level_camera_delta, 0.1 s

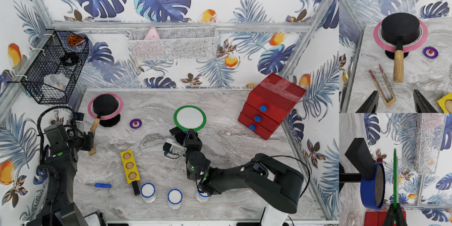R 92 700 459, -1 0 100, 2 -100 0, 4. L -336 703 455, 5 56 83, 99 5 -10, 52. Camera 874, 0 78 62, 100 -1 0

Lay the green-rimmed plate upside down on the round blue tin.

R501501500500501500496 L500500500500500500501
